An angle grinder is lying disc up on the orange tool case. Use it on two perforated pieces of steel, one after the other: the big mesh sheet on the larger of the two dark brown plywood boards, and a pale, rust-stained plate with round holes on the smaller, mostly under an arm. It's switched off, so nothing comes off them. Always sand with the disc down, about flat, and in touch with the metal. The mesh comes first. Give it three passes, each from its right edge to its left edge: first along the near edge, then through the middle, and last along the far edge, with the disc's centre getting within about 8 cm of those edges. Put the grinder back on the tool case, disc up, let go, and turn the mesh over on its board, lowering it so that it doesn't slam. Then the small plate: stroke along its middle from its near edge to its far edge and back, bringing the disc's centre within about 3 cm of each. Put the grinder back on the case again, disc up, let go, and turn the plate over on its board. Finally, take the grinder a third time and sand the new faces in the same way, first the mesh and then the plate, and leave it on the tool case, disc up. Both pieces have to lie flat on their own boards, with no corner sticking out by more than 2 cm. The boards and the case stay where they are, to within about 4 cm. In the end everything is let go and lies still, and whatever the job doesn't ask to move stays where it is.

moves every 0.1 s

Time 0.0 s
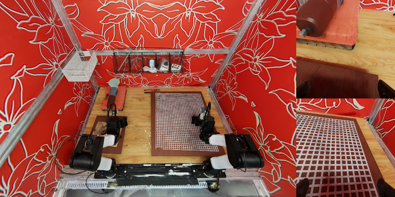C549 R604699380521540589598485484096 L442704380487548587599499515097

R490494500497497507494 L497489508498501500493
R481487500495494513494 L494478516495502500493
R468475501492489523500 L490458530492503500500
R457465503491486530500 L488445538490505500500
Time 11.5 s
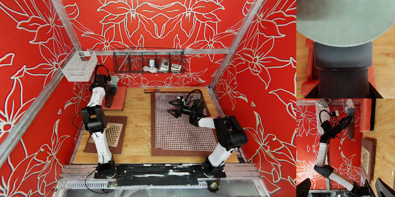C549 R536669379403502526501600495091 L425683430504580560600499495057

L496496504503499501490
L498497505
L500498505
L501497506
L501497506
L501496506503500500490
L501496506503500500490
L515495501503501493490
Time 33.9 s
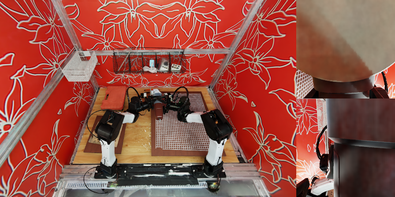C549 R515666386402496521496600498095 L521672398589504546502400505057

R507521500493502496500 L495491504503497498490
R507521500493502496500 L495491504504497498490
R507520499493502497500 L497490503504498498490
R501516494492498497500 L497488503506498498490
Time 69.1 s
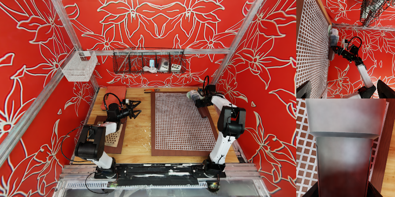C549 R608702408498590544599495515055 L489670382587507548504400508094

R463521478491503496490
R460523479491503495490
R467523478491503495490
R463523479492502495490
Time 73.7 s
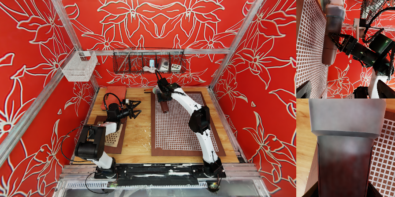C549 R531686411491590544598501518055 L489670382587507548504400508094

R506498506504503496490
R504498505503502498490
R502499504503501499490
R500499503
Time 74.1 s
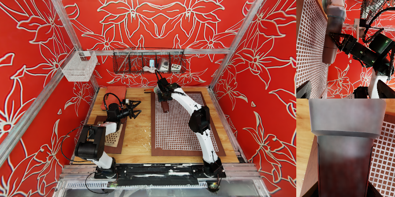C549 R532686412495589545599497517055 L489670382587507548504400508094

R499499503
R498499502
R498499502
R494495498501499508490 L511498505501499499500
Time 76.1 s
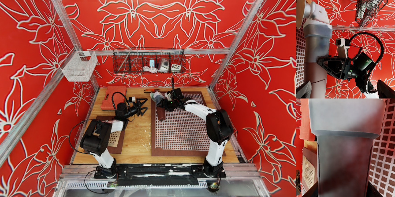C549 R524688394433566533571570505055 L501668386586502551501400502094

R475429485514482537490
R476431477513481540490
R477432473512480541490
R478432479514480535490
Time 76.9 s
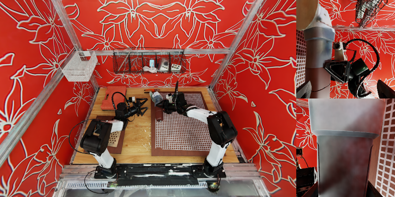C549 R520685391419547534550587499055 L501668386586502551501400502094

R486435480518485531490
R486437477516486535490
R485439477516486535490
R485438479517486531490
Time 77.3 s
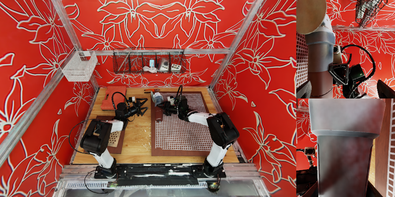C549 R520683388413534537534594494055 L501668386586502551500400502094

R485436480520486529490
R485437480522485527490
R487441479523486526490
R487447477522486524490
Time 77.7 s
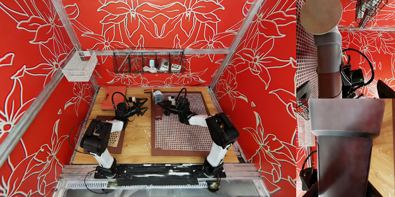C549 R520676388410515541513599492055 L501668386586502551500400502094

R488456478522486519490
R488464480521486514490
R490471482521487510490
R491476484520489507490
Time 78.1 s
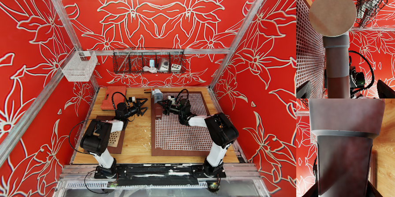C549 R518671386408506539504600494055 L501668386586502551500400502094

R492479485520490506490
R493480486520490506490
R493479487520491506490
R495474488520492506490
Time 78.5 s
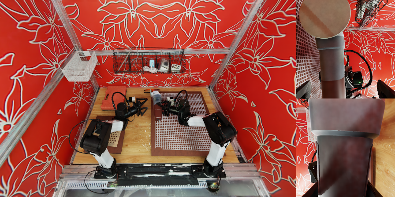C549 R517675385406508534505600492055 L501668386586502551500400502094

R497467490521494507490
R499461492523496508490
R500460496522498508490
R501460498521500509490
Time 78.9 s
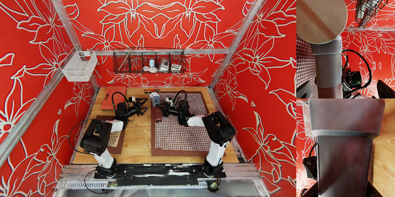C549 R516676383405508529506600493055 L501668386586502551500400502094

R501461500521501509490
R501461500520501509490
R501461500520501509490
R501461500520501509490
R501461500520501509490
R501461500520501509490 L507513500498500498500
R501461500520501509490 L513526499496500495500
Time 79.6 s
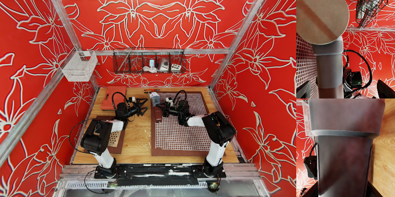C549 R516676383405508529506600493055 L502670387586502552500400503094

R501462500520501509490 L525528506496500493500
R501462499520501509490 L535521509497500493500
R501462499520500509490 L536503514500499494500
R501462498520500509490 L533487519504498495500
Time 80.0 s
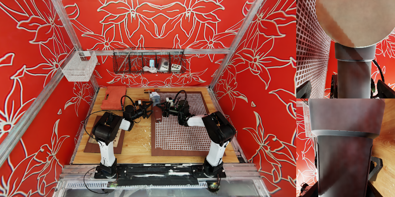C549 R516676383405508530506600493055 L513680390587503550498400509094

R501462498520500509490 L526483519504497496500
R501462498520500509490 L521491516502497497500
R501462498520500509490 L513499509
R500462497520500509490 L507504503497499499500
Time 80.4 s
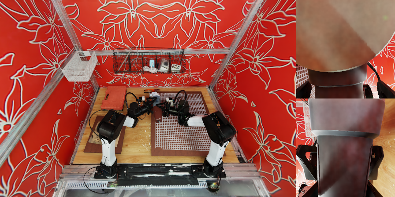C549 R516676383405508531506600494055 L519676395586498552495400504094

R501462498519500509490 L502504500497499499500
R501462498519500509490 L502503499
R500463497519499509490 L502503499
R500463497519499509490 L502503499
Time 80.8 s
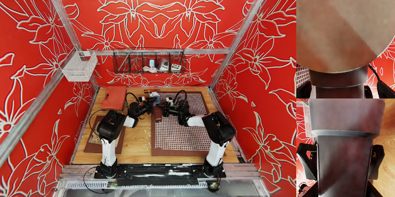C549 R516676383405508531506600494055 L519676395585498552494400505094

R500463497520499509490 L502504498
R501463497520499508490 L502503498
R501463497520499508490 L501502499
R500463497520499508490
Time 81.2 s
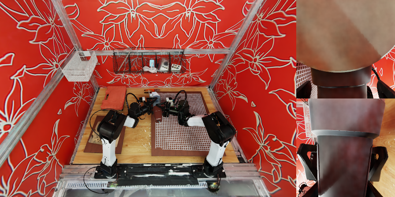C549 R516676383405508531506600493055 L519676395585498552494400506094

R500463497520499508490
R500463497520500508490
R500463498520500508490 L501501500500500500460
R501463497520500508490 L502501501500500500460
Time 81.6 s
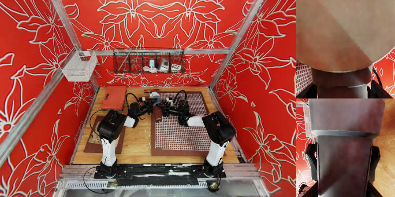C549 R516676383405508531506600493055 L519677395585498552494400507067

R501463497520500508490 L502501501500500500460
R500464498519499508490 L502499500500500500460
R501473497515499506490 L501495500503500499460
R501481497511499504490 L501491500504500498460
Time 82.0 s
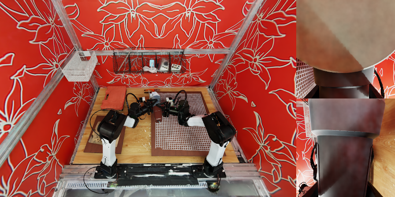C549 R516675383405508531506600494055 L519677395585498552494400507058

R501487497508499503490 L501488499506500497490
R501488497507499503490 L501489499505500498490
R501493497505498503490 L500487500506500498490
R500496497503498502490 L500486500507500498490
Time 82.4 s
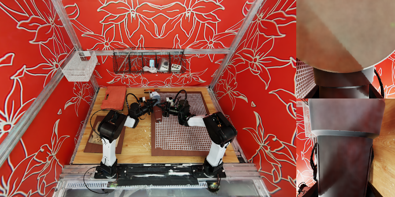C549 R516675383405509531507600494055 L520676395585497552493400507058

R500499497502498502490 L499484499508500498490
R500502497501498501490 L499482499509499497490
R500505497500497501490 L499480499510499497490
R500508497499497500490 L499479499511499497490
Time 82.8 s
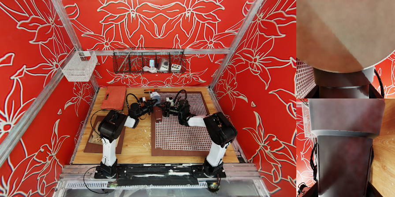C549 R517675383405510531508599493055 L520677395585497552492401508058

R500510497497497500490 L498477499512499497490
R500509496498497500490 L498477499512499497490
R499509497498497500490 L498476499512499497490
R499509497498497501490 L498476499512499498490
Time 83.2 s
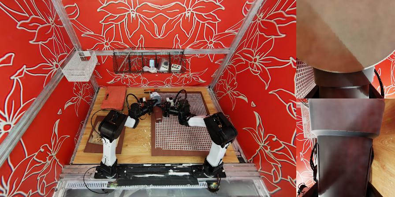C549 R517676383406511531509599492055 L520677395585497552491401508057

R499509497498497501490 L497476500512499498490
R499509497498497501490 L497476500513499498490
R499509497498497501490 L497476500513499498490
R499508497499497501490 L497476499512499498490
R499508497499497501490 L498477499512499498490
R499508497499497501490 L498477499512499498490
R499508497498498501490 L498478499511499498490
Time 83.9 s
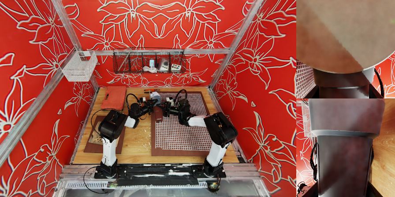C549 R517675383405510530509599494055 L520676395586496552492401506057

R498508497497498501490 L499480499510499498490
R498509498496499501490 L499482499508500498490
R498509498496499500490 L499482499507500497490
R499508498495499500490 L499483499507500497490
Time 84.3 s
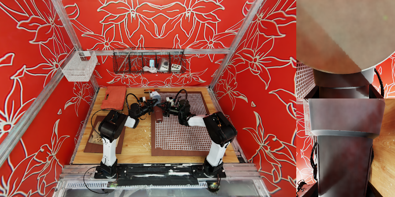C549 R517675383405508530508600497055 L520676395585495552492400503057

R499508497495499500490 L500483498506501497490
R499508498495500500490 L500483498506500497490
R499508498494500500490 L500483498505501497490
R499507497494500500490 L500484498505501497490
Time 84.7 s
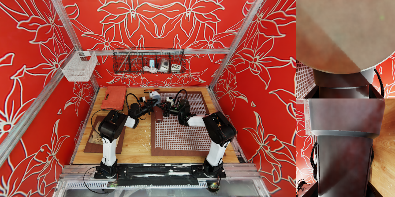C549 R517675383405508529507600498055 L520676395585495552493400503057

R499507497494500499490 L500484499505500497490
R501509496495499498539 L496469502507497492490
R502512495495498497539 L491455506508493486490
R502513496496498496531 L491455507508493486490
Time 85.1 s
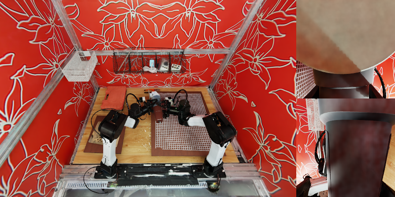C549 R515672380403504522503600497092 L519676396584496554493400502057

R520522501496504493500 L492454505508495486490
R537528502494507492500 L494454502509497486490
R538531503493509491500 L495454500509499487490
R546531503493510491500 L496455499509499487490
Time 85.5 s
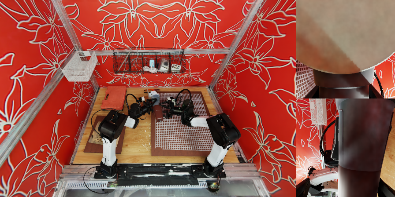C549 R521670376402503518502600497092 L519676397582495557492400503057

R547531501493510491500 L496455499509499487490
R549532500493510491500 L497456498510499488490
R551537500493510487500 L489457500511500495490
R551542500491509482500 L481459502512501502490
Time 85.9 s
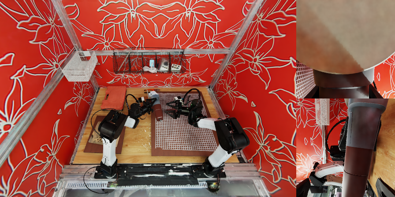C549 R534666375402504520504600501092 L518676397582497558491401507057

R550545499489508480500 L477461502513502507490
R552549498488507475500 L468464504514502513490
R552551498487506471500 L466469504514503518490
R542552496487506474500 L478474500513505515490
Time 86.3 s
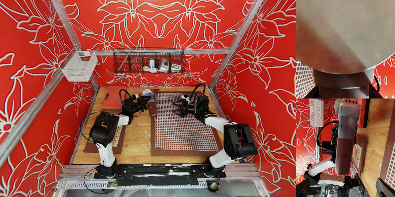C549 R544667376404514522515599502092 L505673401579508561504400507057

R550554491486505469500 L481479499511508517490
R558554487486505465500 L479482499510510520490
R550552484486504468500 L489482495509511516490
R557555481485503464500 L485480494509512516490
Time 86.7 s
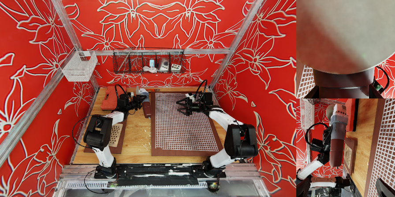C549 R553667379407527526529596504092 L496675402576524560523403509057

R547557478483502469500 L492477494510511510490
R551560474481501466500 L487477495509513513490
R539558471480500472500 L494475494509513508490
R542556469480498471500 L487475495508514512490
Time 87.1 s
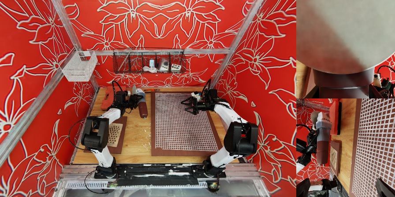C549 R564670380416545530547588502092 L489677404572536559538408510057

R547555468480497469500 L481475495508514514490
R556556471480498465500 L474476497507514517490
R545551468480497471500 L484476494507514511490
R544552465479496471500 L483481495506513512490
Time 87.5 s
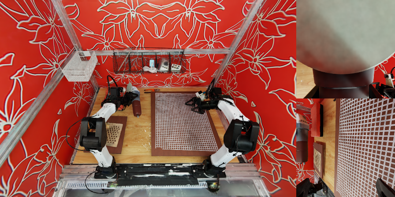C549 R574674382427560532563577499092 L479675406566547558552415508057

R533548463479495477500 L495486492504513507490
R542549465479495475500 L491490494502513510490
R548550466478495472500 L485492499501512512490
R543547466478495475500 L489493500501512509490
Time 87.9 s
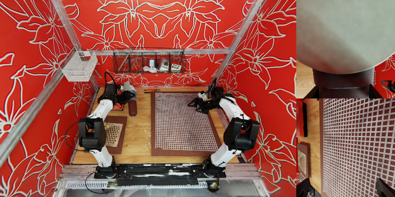C549 R582678383438572532575566498092 L472673406560556557565424506057

R545549467479495474500 L482499506501510510490
R547551467479495472500 L478510510498509512490
R545549468480495474500 L483517507495509510490
R549550471480495473500 L482520508494508511490
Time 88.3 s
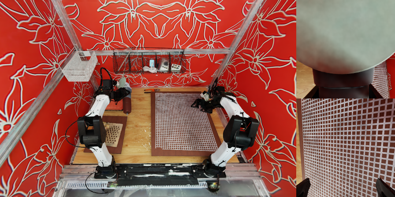C549 R593684386455583533587549495092 L460671412548564560578438504057

R551551474481495472500 L480520509495508512490
R549549474481495473500 L484516509495509510490
R549550474480495473500 L480514514497508512490
R550549474480495473500 L477514516497507513490
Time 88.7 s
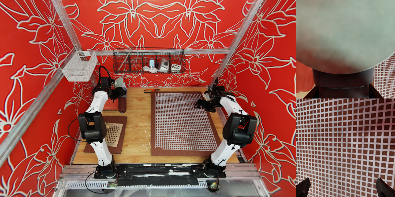C549 R602690390471590534594533493092 L450674416536573558588453505057

R547547473480495475500 L480514514497507512490
R537541467480495480500 L477516516497507513490
R527536462479495485500 L475518516496506514490
R521532459478494489500 L477518515495506513490
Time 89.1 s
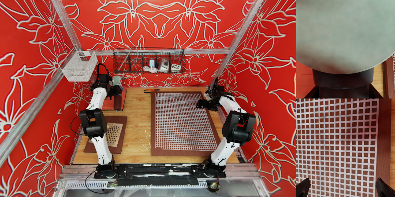C549 R609693394483591536597522493092 L440676423522578559595469505057

R517532456477494491500 L474518517496505514490
R516532455477495492500 L472518517496505515490
R516532455477495492500 L474517516496505514490
R513530456477495493500 L473519518496504515490
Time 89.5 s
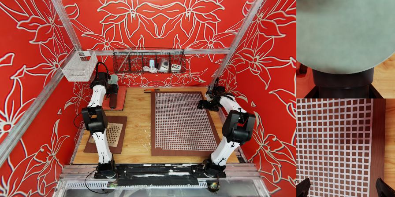C549 R612696393486593534598518492092 L430679430508580559599486506057

R507525458479495495500 L471522520496504516490
R501519463482495497500 L478521516496504513490
R498512468486496498500 L486528515496504508490
R496508475489498500500 L494532513496504504490
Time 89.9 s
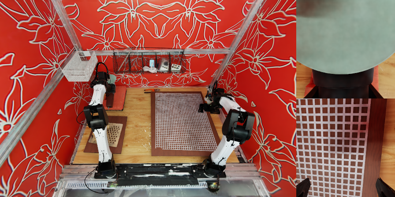C549 R614700387490597523599512495092 L422684435497582558600499506057

R496505481491499501500 L499527512497504502490
R496501487494500502500 L503526510498506500490
R496500492497500502500 L504521509499506500490
R497499497 L506517508500507500490
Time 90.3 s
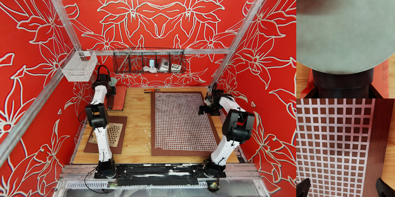C549 R613701383489598517599512495092 L422691436496584554600501505057

R498498500 L507517508500507499490
R499498501 L506520506499507499490
R499498501 L507525503497507499490
R499498502 L509528501496508498490
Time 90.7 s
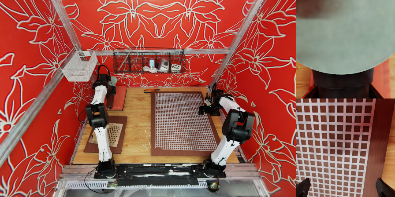C549 R613701382489598516599512495092 L421691438496582557600502504057

R499498502 L510529499495508498490
R499498501 L510530498495508497490
R500498501 L510528498495508497490
R500498501 L509526499495507497490
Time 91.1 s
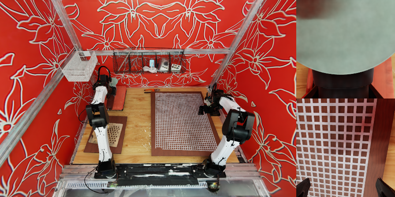C549 R613701382488598516599513495092 L422693437497583555600503501057

L509523499496506497490
L509520499496506497490
L508518499497506497490
L508518499497505497490
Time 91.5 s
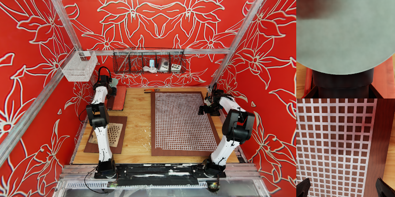C549 R613701383488598516599513495092 L422695438498584555600503500057

L508517499497505497490
L506514498497503498490
L504513497497502498490
L503512497497501498490
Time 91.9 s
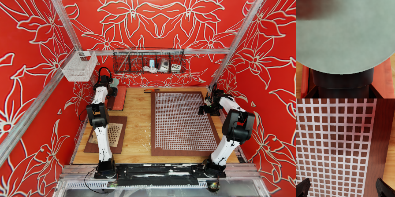C549 R613701383488598517599513495092 L423696438501584555600501496057

L502512497497500498490
L502511497497500498490
L501509497497500499490
L501508496497500499490
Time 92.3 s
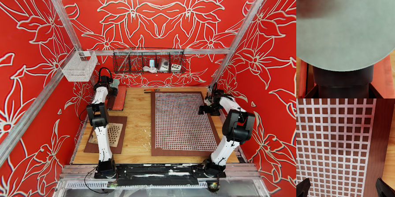C549 R613701383488598517599513495092 L424697438502584555600501496057

L501507496497499499490
L500507496497499499490
L502511487493500499521
L504514478488500498521
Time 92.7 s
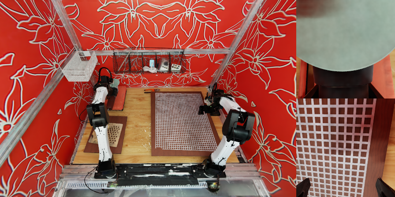C549 R613701383488598517599513495092 L424696440503582557600500495068

L505504464486500498519
L504502442478499498500
L503493428477500498500
L504490421476500499500
